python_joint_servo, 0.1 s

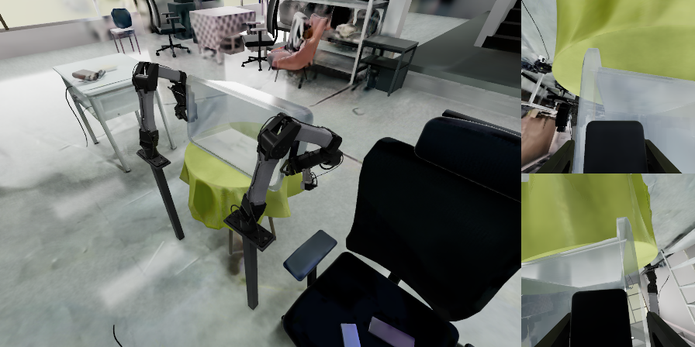R joints -19 107 80 -90 -40 71, 270 -328 129, -12 73 -68, -96 8 26, 65. L joints 20 107 80 -91 39 -64, 267 340 128, -13 -71 -70, 98 0 -18, 62. Camera -433 -795 820, 57 50 -65, 66 -75 0
right.servo_j([-0.339, 1.863, 1.388, -1.572, -0.690, 1.247])
right.gripper.move(0.065)
left.servo_j([0.352, 1.860, 1.403, -1.589, 0.680, -1.111])
left.gripper.move(0.062)

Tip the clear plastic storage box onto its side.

right.servo_j([-0.334, 1.866, 1.386, -1.572, -0.686, 1.130])
right.gripper.move(0.092)
left.servo_j([0.356, 1.854, 1.402, -1.602, 0.685, -1.113])
left.gripper.move(0.092)
